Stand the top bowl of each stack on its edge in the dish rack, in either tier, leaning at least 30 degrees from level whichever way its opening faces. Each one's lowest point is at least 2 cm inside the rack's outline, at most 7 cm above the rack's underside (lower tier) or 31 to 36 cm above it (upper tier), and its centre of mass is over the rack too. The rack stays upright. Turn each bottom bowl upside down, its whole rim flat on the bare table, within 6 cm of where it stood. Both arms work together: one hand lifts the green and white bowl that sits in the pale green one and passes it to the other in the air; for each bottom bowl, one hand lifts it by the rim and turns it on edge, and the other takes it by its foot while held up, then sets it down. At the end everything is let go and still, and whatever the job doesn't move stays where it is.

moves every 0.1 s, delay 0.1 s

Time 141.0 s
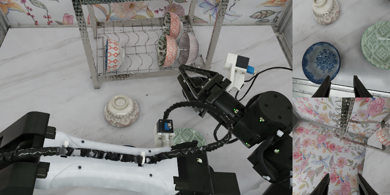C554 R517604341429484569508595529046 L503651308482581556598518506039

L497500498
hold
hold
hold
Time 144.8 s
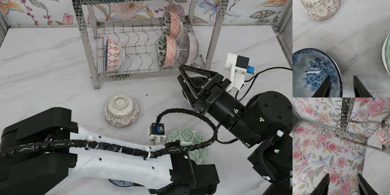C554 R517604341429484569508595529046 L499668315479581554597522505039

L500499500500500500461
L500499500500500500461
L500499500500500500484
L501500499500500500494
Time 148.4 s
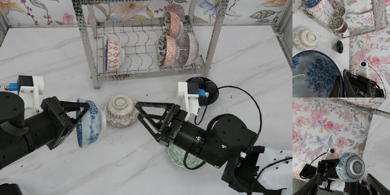C554 R494619325413489547502596528078 L469616327560536571547412505007

R490494494503496503500 L508452497512505478494
R491493495503496503500 L507452497512504479494
R491492495503496503500 L507451496512504479494
R489492495502495503500 L506450496512504479494
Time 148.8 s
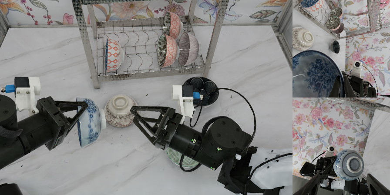C554 R491620324411488545501596528078 L468614326562531572541409504007

R488492495502495503500 L505451495512504478494
R490490496502496503500 L506452496512504480494
R492487497502497504500 L507454497512505482494
R494485498503497504500 L508455497511505483494
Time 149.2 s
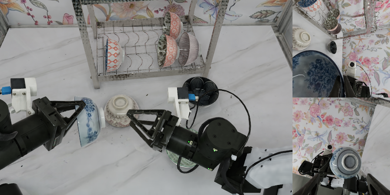C554 R490622323410489542501596528078 L467613326563527573536407503007

R495487498502498504500 L508456497511504484494
R495488499502498503500 L508456496511505484494
R495489500502498503500 L508456496512505484494
R496491500501499502500 L507458497511504485494
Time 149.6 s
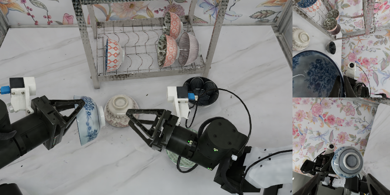C554 R489620322410487541499596529078 L467611326564526573534406503007

R498495500 L507462498510503487494
R499498500 L505469500508502490494
L503474501507501492494
L502479501506500493494
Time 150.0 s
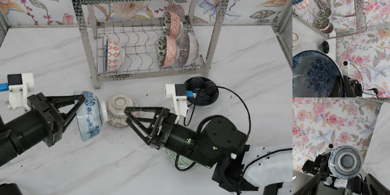C554 R488618322410485540497595530078 L469606326567517572527404498007

L501483500505500495494
L500488501503499497494
L499493500
L499496500
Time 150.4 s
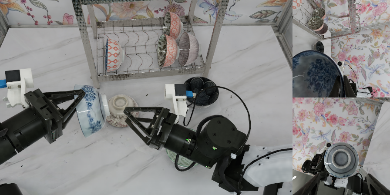C554 R488618322409485540497595530078 L469602326569511572523403494007

L499497500
L498498501
L499500501
L499502501
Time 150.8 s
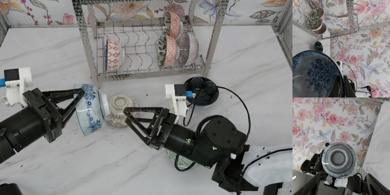C554 R488618322409485540497595530078 L469601325569510572522403493007

L499503501
L500503501
L500502500
L500502500
